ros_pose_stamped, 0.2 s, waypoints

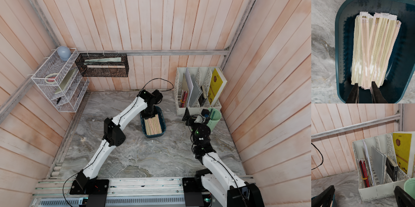R 333 -286 259, 100 -8 4, -7 -97 -21, 91. L 387 -18 114, 14 2 -99, 31 -95 3, 20. Camera -122 -53 885, 63 -1 -77, -2 -100 0
right_pose: {position: {x: 0.3325, y: -0.2858, z: 0.2593}, orientation: {x: -0.684, y: 0.102, z: -0.721, w: 0.049}}
right_gripper: {position: 0.0914}
left_pose: {position: {x: 0.3868, y: -0.0182, z: 0.1138}, orientation: {x: 0.985, y: 0.156, z: 0.071, w: 0.003}}
left_gripper: {position: 0.0199}

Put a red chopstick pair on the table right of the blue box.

right_pose: {position: {x: 0.3325, y: -0.2858, z: 0.2593}, orientation: {x: -0.683, y: 0.102, z: -0.721, w: 0.049}}
left_pose: {position: {x: 0.3763, y: -0.0122, z: 0.1091}, orientation: {x: 0.986, y: 0.160, z: 0.052, w: -0.018}}
left_gripper: {position: 0.0196}
